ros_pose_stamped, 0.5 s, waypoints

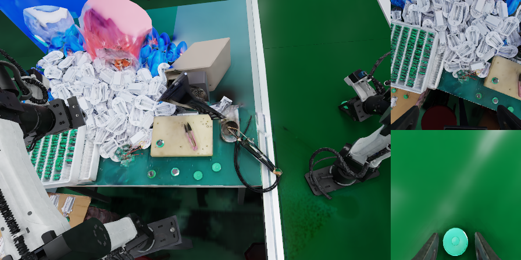R 208 -454 14, 63 11 -77, 20 -98 2, 45. L 275 360 302, 46 2 -89, 3 -100 0, 94. Camera -105 58 755, 48 1 -88, -27 -95 -15
right_pose: {position: {x: 0.2079, y: -0.4537, z: 0.0138}, orientation: {x: -0.935, y: -0.096, z: -0.339, w: 0.026}}
right_gripper: {position: 0.0449}
left_pose: {position: {x: 0.2749, y: 0.3601, z: 0.3021}, orientation: {x: -0.971, y: -0.016, z: -0.237, w: 0.005}}
left_gripper: {position: 0.0940}

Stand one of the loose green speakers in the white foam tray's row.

right_pose: {position: {x: 0.2082, y: -0.4533, z: 0.0162}, orientation: {x: -0.936, y: -0.095, z: -0.337, w: 0.031}}
right_gripper: {position: 0.0441}
